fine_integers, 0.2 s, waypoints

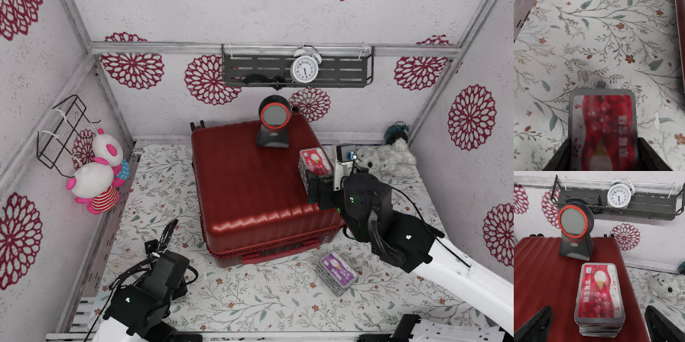R 307 -95 361, 95 20 -26, 21 -98 2, 88. L 155 304 98, 56 19 -81, 31 -95 0, 59. Camera -121 77 879, 64 -2 -77, -1 -100 1
30694,-9541,36140,-23900,-2691,-18430,8758,15458,30449,9776,-28587,-4598,-9359,5940

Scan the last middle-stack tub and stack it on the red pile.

31550,-8940,35786,-23918,-2684,-18325,8758,15458,30451,9780,-28607,-4579,-9237,7968
